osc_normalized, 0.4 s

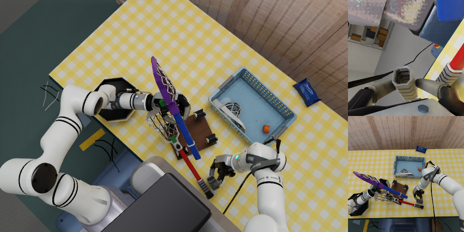R 296 -125 133, -93 -14 -35, 27 41 -87, 25, tips -10 77 128, -9 125 135, -15 89 80, -33 88 75, -52 93 72. L 355 91 280, -50 -77 38, 86 -45 23, 20, tips -7 79 128, -5 125 136, 5 90 80, 22 91 75, 41 97 72. Camera 210 -18 1110, 17 16 -97, 67 -74 0

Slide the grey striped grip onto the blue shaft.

[0.052, 0.184, -0.072, 0.047, -0.044, -0.103, 0.99, 0.000, 0.000, 0.000, 0.000, 0.000, 0.000, 0.000, 0.000, 0.000, 0.000, 0.000, 0.000, 0.000, 0.000, 0.000, 0.000, 0.000, 0.000, 0.000, 0.000, 0.000, 1.00, 0.000, 0.000, 0.000, 0.000, 0.000, 0.000, 0.000, 0.000, 0.000, 0.000, 0.000, 0.000, 0.000, 0.000, 0.000]
